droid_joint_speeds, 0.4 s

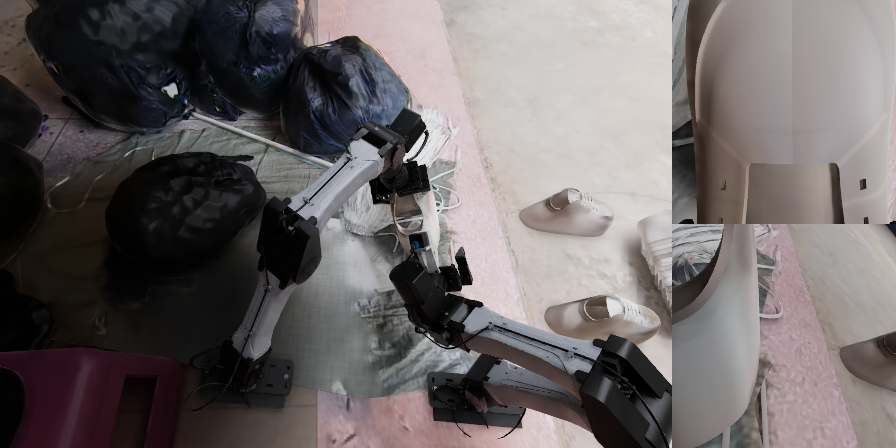R joints 50 65 23 -3 63 6, 267 -166 133, 89 -33 -33, -10 -83 56, 94. L joints -36 128 129 -69 13 -45, 401 -83 171, 18 -40 -90, 7 -91 41, 85. Camera -110 49 844, 53 3 -85, 8 -100 1

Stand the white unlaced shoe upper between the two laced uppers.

[-0.20, 0.33, 0.08, 0.70, -0.43, -0.38, 0.00, -0.01, -0.01, -0.01, 0.00, -0.01, 0.00, 0.47]
